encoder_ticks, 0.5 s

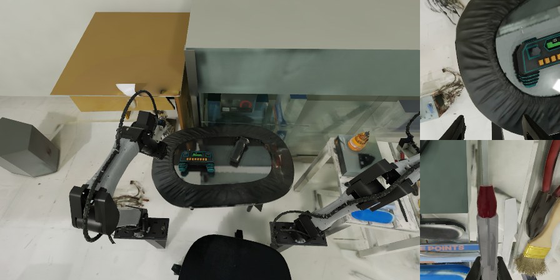R joints -65 107 114 -91 1 -65, 151 -636 222, 2 -10 -99, 0 -99 10, 16. L joints -10 74 62 -59 2 7, 273 256 153, 32 -9 -94, -30 -95 -1, 59. Camera -191 14 977, 54 3 -84, 4 -100 -2
1314,3270,3350,1010,2064,1310,16,1939,2888,2748,1382,2076,2132,59

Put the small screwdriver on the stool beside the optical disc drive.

1308,3349,3394,974,2054,1301,0,1939,2888,2748,1382,2076,2132,60
